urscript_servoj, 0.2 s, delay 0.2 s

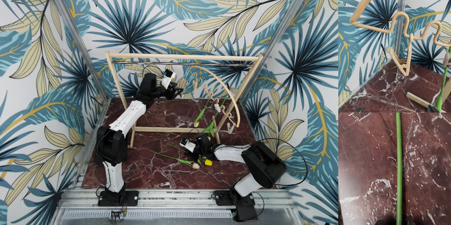R joints 34 91 33 3 -17 -23, 252 -73 18, 27 54 -79, 89 -46 -1, 22. L joints -22 110 102 -3 39 1, 487 -6 355, 46 -87 -16, -87 -48 11, 57. Camera -106 59 879, 62 -2 -78, -1 -100 2
servoj([0.5970, 1.5966, 0.5776, 0.0593, -0.2996, -0.4058]) # right
rq_move(196) # right
servoj([-0.3842, 1.9218, 1.7867, -0.0444, 0.6782, 0.0121]) # left
rq_move(98) # left

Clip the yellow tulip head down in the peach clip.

servoj([0.5931, 1.6123, 0.5644, 0.0890, -0.2835, -0.3858]) # right
rq_move(235) # right
